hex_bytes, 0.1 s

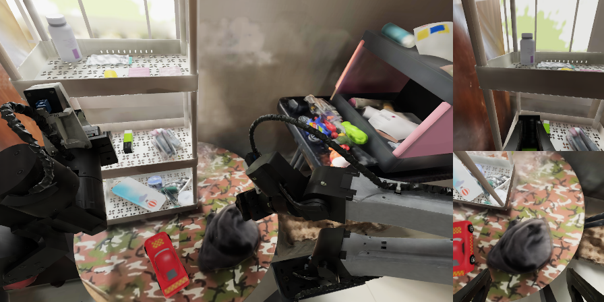R 119 493 304, -25 83 50, 90 1 44, 80. L -232 261 297, -41 -6 91, 91 0 41, 15. Camera 745, 7 72 69, 99 -10 0

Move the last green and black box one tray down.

8008008008008008002356CA81189179D7D7823E19
